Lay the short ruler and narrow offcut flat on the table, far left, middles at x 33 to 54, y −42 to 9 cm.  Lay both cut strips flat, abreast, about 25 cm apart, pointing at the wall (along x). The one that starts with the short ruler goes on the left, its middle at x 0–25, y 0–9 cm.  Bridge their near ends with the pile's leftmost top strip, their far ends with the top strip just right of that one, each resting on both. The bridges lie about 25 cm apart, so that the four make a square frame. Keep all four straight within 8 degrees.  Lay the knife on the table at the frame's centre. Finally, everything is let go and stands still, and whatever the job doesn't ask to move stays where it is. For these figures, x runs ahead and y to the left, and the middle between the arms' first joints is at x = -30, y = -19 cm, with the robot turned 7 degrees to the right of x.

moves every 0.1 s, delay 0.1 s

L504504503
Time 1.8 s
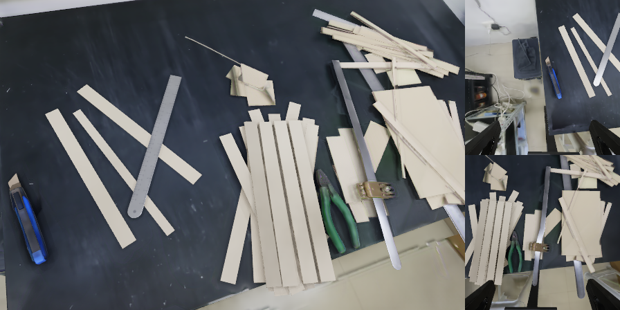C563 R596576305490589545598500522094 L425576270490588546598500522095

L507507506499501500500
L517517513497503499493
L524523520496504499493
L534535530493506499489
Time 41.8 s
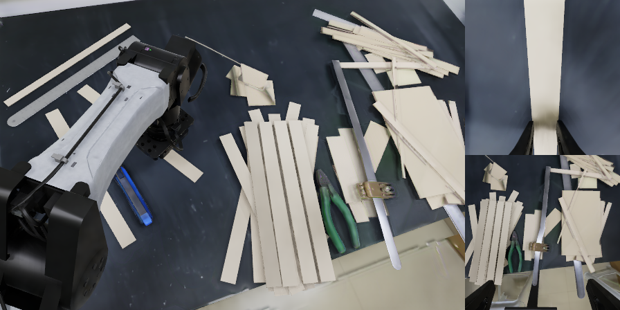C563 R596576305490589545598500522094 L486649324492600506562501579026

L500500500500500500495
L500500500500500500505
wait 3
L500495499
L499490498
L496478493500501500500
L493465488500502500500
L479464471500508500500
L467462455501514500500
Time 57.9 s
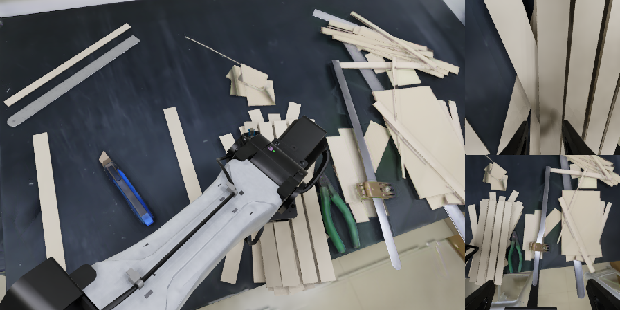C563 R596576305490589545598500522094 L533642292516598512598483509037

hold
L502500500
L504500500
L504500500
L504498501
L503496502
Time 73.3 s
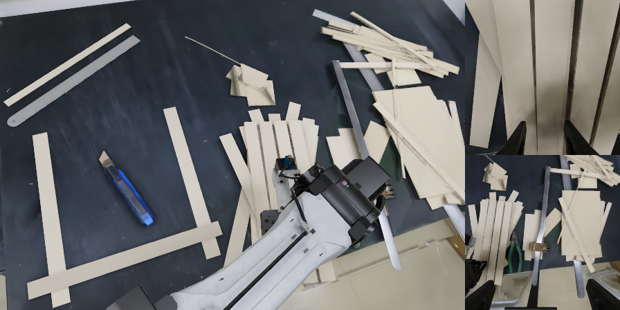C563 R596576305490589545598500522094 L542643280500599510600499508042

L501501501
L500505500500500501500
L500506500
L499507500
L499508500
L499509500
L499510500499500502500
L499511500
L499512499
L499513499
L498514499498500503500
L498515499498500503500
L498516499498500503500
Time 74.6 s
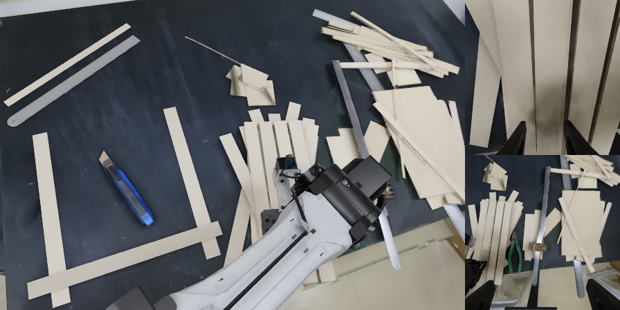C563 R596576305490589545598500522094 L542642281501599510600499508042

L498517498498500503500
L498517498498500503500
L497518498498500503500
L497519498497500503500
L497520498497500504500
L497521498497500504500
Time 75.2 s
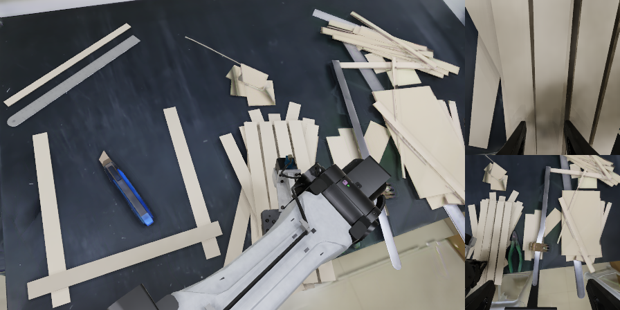C563 R596576305490589545598500522094 L542643281500600510600499508042

L497519498497500504500
L497517498498500503500
L497518498498500503500
L497519498498500503500
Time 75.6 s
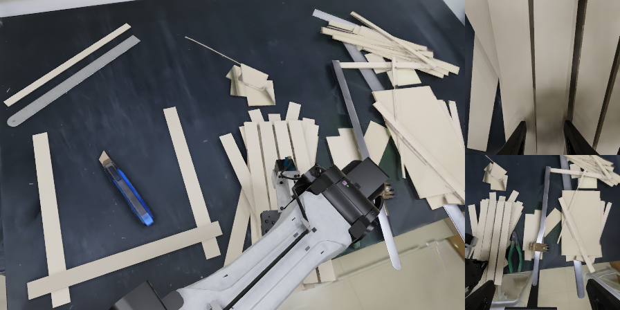C563 R596576305490589545598500522094 L542644280499600509600500508042

L497520498497500504500
L496521497497500504500
L496522497497500504500
L500500500500500500500
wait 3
L500501500500500500478
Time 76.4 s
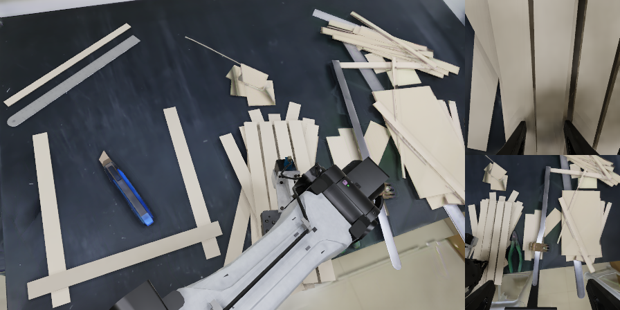C563 R596576305490589545598500522094 L542644280499600509600500508042

L500501500500500500478
L500501500500500500487
L500501500500500500495
L500501500500500500495
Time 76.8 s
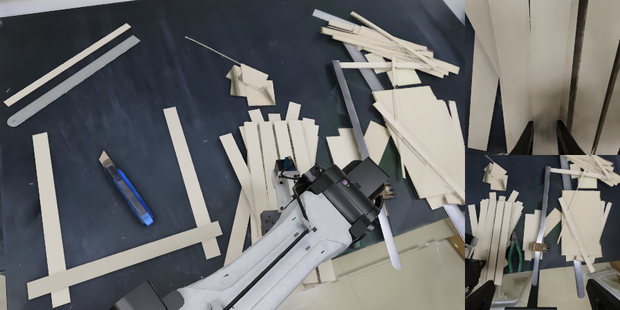C563 R596576305490589545598500522094 L542644280499600509600500508026

L500501500500500500495
L500501500500500500505
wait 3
L500495500
L500489500
L494475503500502500500
L487463506500505500500
L462468514500514500500
L439475522500521500500
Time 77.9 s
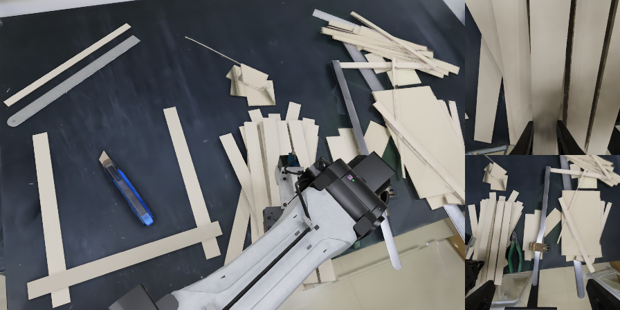C563 R596576305490589545598500522094 L541640281499600509600500505026

L421481530500527500500
L422486536502532498500
L428491536503536497500
L432495532503539497500
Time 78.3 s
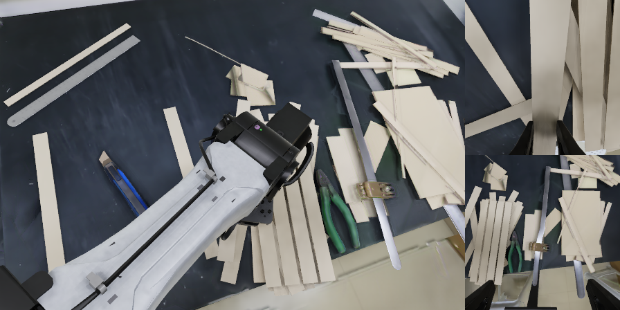C563 R596576305490589545598500522094 L515636290500600505599501486026

L433494532503540497500
L432493533503540497500
L430492533503541497500
L430492531503541498500
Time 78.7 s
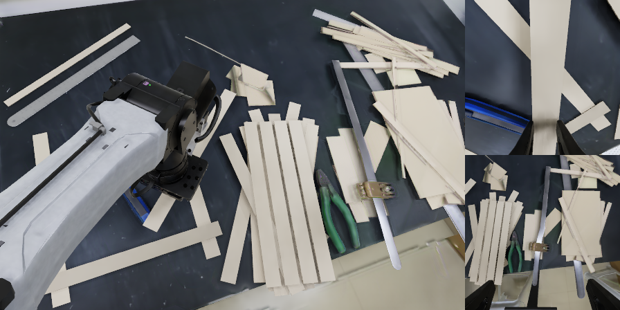C563 R596576305490589545598500522094 L490636301503600504590499457026

L431492531503541498500
L432494531502541498500
L431501529499541498500
L430509525496541499500
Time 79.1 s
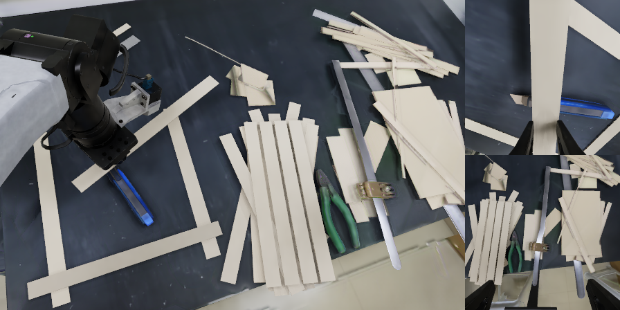C563 R596576305490589545598500522094 L465632313506599508572501430026

L434517522495539499500
L439521520495538498500
L464532513494529498500
L485541506494520497500
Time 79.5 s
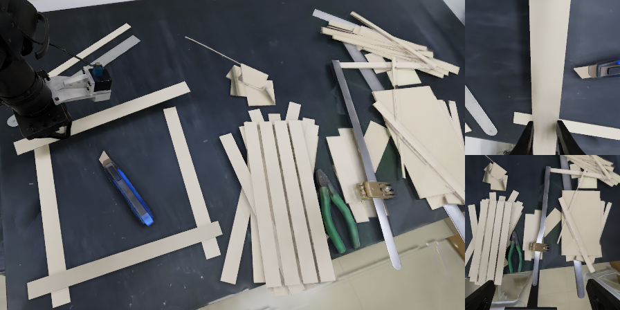C563 R596576305490589545598500522094 L441635325507600507547503412026

L501539497494513497500
L509531499496509496500
L509522502498505497500
L508519502498503497500
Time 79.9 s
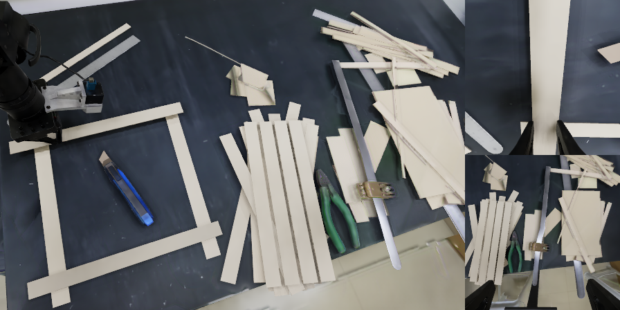C563 R596576305490589545598500522094 L437643326507600502536499407026

L507517501498502497500
L507514500498502497500
L507512500498502497500
L507512499498502497500
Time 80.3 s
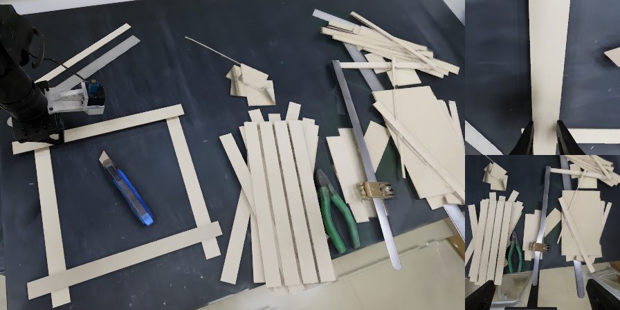C563 R596576305490589545598500522094 L437645326507600502536499407026

L507512499498502497500
L507511499498502497500
L506510499498501497514
L504507499499501498512
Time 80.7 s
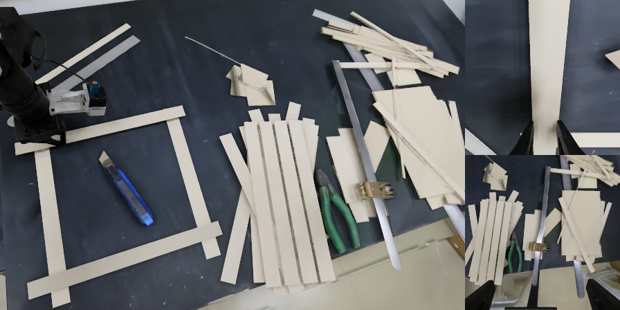C563 R596576305490589545598500522094 L438647326509600501535498406027

L502502500500500499508
hold
hold
hold
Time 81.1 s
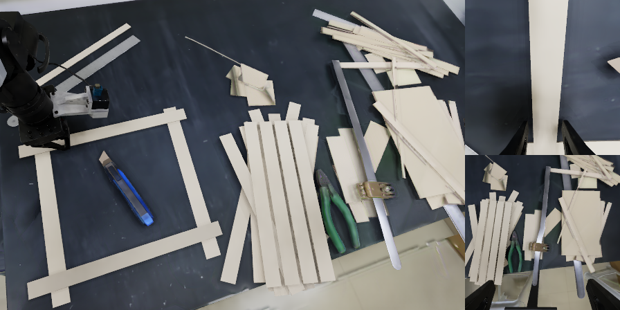C563 R596576305490589545598500522094 L439648326510599501534497406037

hold
hold
L500498500
L500497500
L500497500
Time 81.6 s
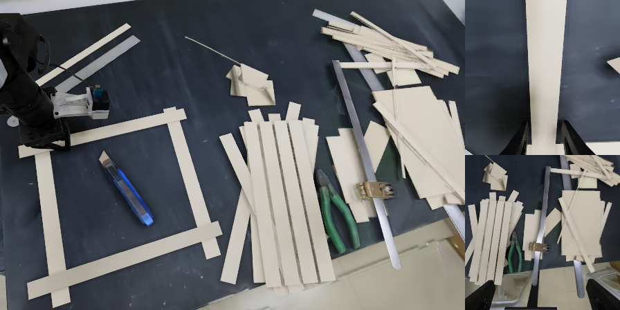C563 R596576305490589545598500522094 L439649326510599500534496406037

L500497500
L500497501
L500497501
L500497501
L500497501
L500497501
L500497501
L500497501
L500497501
L499497501
L499497500
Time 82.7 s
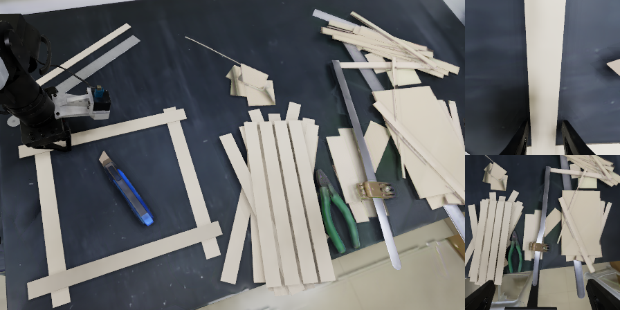C563 R596576305490589545598500522094 L439649326510599500534496406037

L498497500
L498497500
L498497500
L498497500
L498497500
L499498500
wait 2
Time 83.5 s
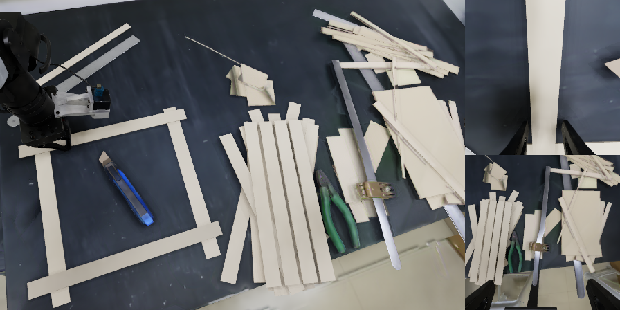C563 R596576305490589545598500522094 L439648326510599501534497406037

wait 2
L499495500
L499490501502500500500
L499474503505500500500
L499460505509500501500
L488449494509496501500
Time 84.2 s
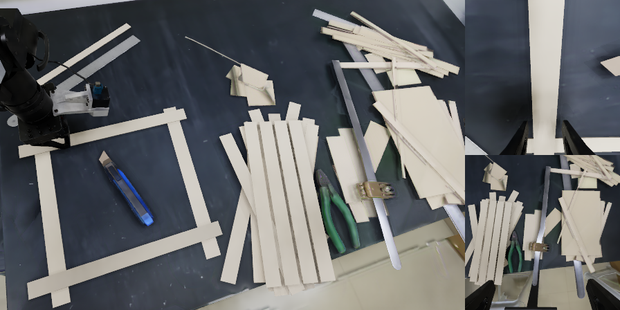C563 R596576305490589545598500522094 L439645327510599503534499406037

L477445481508491501500
L460457465502484500500
L448470457498479499500
L444482452495477499500
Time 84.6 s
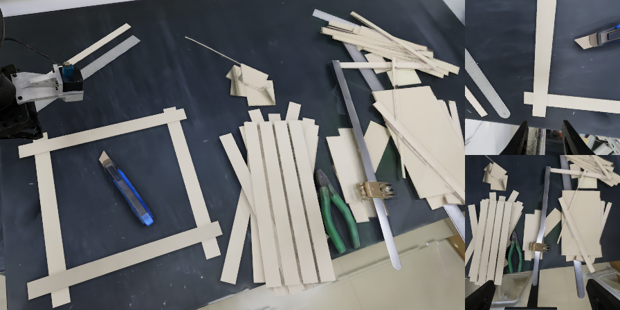C563 R596576305490589545598500522094 L432627320508599512543508410037

L447489448492477498500
L458490453492481498500
L465489459494484498500
L477493470495489498500
